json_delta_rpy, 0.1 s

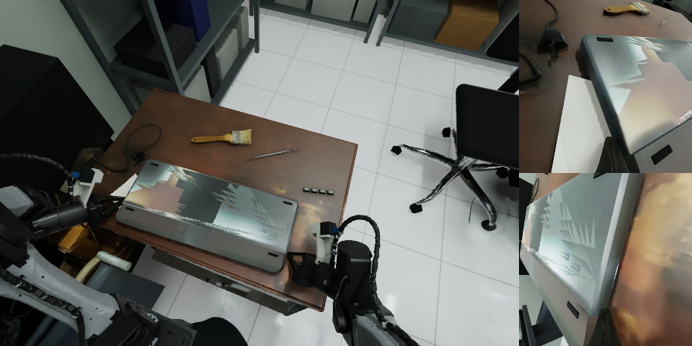R 267 -20 18, 29 74 -61, 29 -67 -68, 0. L 243 454 14, 74 -44 -51, -30 -89 34, 0. Camera 108 1 705, 44 17 -88, 36 -93 0

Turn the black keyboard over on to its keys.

{"right": {"position": {"x": 1.3, "y": -6.4, "z": -3.9}, "rotation": {"roll": -0.9, "pitch": 0.4, "yaw": -1.3}}, "left": {"position": {"x": 0.9, "y": 9.4, "z": 0.0}, "rotation": {"roll": 2.0, "pitch": -0.9, "yaw": 0.4}}}
